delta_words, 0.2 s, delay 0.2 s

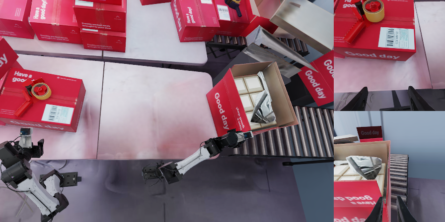R 695 975 221, 96 11 26, 25 5 -97, 22. L -389 1085 166, 0 74 67, 100 1 0, 62. Camera 1415, 23 92 31, 97 -24 0

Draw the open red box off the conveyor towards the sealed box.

R right 3 down 2 away 1 tipaway 0 close 1 L tipaway 0 close 1
